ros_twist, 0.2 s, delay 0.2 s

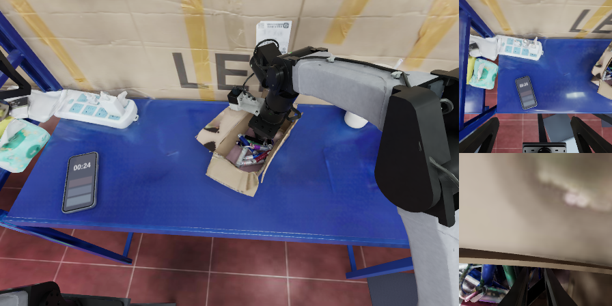R 438 -50 27, 13 17 -98, 87 -49 3, 22. L 281 354 322, 49 -1 -87, 0 -100 1, 92. Camera 49 -2 548, 52 5 -85, 6 -100 -3

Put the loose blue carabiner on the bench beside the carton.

right_twist: {linear: {x: 0.001, y: -0.007, z: -0.029}, angular: {x: 0.01, y: 0.03, z: 0.00}}
right_gripper: {position: 0.022}
left_twist: {linear: {x: 0.000, y: 0.000, z: 0.000}, angular: {x: 0.00, y: 0.00, z: 0.00}}
left_gripper: {position: 0.092}
